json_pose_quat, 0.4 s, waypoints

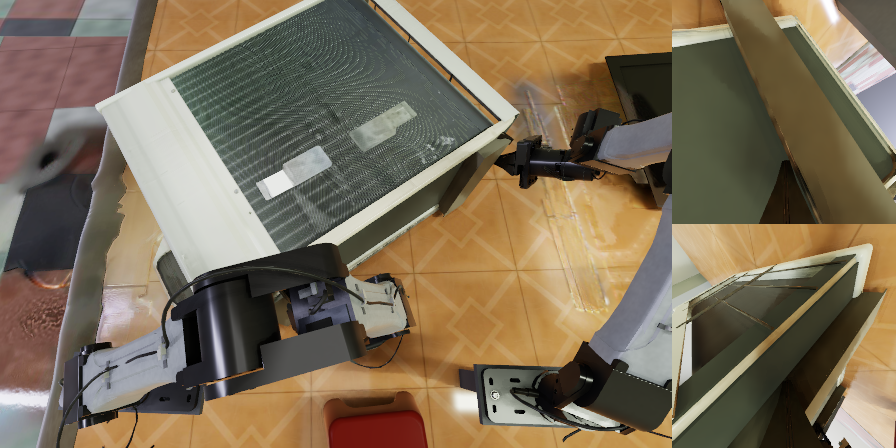R 470 -334 228, 42 71 -57, -71 -13 -69, 0. L 158 104 254, 36 72 -59, -63 66 41, 0. Camera 54 0 887, 36 2 -93, 3 -100 -1
{"right": {"position": [0.470, -0.334, 0.228], "rotation": [0.465, -0.753, 0.466, 0.011], "gripper": 0.000}, "left": {"position": [0.158, 0.104, 0.254], "rotation": [0.308, -0.251, 0.857, 0.328], "gripper": 0.000}}

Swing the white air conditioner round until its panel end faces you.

{"right": {"position": [0.461, -0.305, 0.245], "rotation": [0.527, -0.731, 0.431, 0.045]}, "left": {"position": [0.144, 0.126, 0.256], "rotation": [0.259, -0.209, 0.853, 0.402]}}
